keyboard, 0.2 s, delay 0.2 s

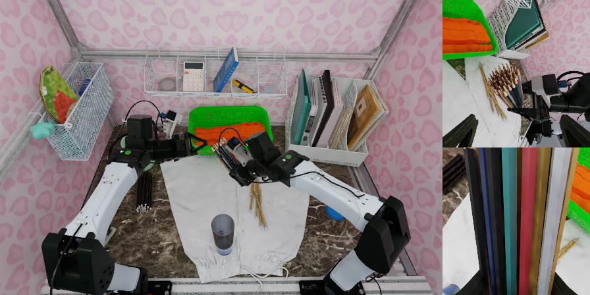R 50 679 465, -48 75 45, 69 1 72, 55. L -77 570 481, 86 34 38, 49 -77 -41, 92. Camera 876, -1 77 64, 100 1 0

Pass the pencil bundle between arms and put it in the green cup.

R> a2 r5 w1 i1 j1 x40
